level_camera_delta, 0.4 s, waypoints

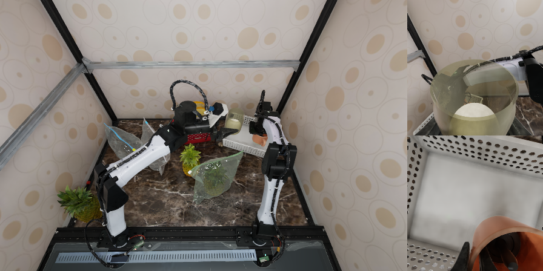R 309 761 658, 1 92 40, 99 3 -11, 13. L 112 467 448, 98 6 18, 16 21 -96, 65. Camera 883, 0 77 64, 100 -1 0

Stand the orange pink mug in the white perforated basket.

R508536520511502496487 L503591581485524511483
